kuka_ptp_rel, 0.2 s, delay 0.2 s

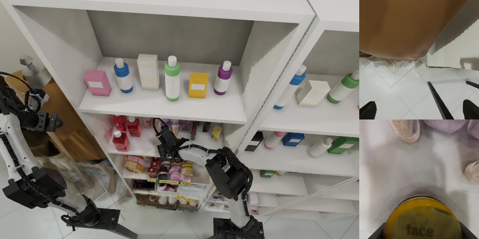R joints 48 117 76 -21 11 19, 344 24 391, 45 22 -86, 44 -90 0, 70. L joints 41 91 110 -88 19 37, 278 477 662, 47 -2 -88, -1 -100 2, 94. Camera -110 -46 1315, 57 2 -82, 7 -100 2

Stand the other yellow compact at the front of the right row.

R: PTP_REL {A1 0.39, A2 2.64, A3 6.55, A4 -9.04, A5 -0.63, A6 7.34}
R: GRIP(67.1)
